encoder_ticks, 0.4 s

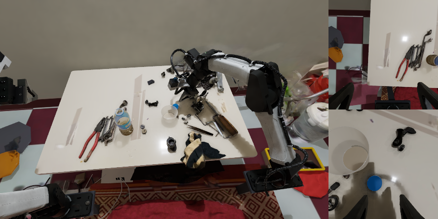R joints 27 139 120 -61 -34 -76, 411 -88 60, -12 56 -82, 96 26 3, 45. L joints 13 77 98 -85 6 12, 272 445 307, 45 -1 -89, 0 -100 1, 94. Camera -77 43 691, 55 -7 -83, -12 -99 0
2352,3632,3411,1356,1662,1182,45,2195,2927,3166,1083,2117,2182,94

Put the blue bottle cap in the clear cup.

2359,3645,3422,1326,1629,1174,44,2195,2927,3166,1083,2117,2182,94
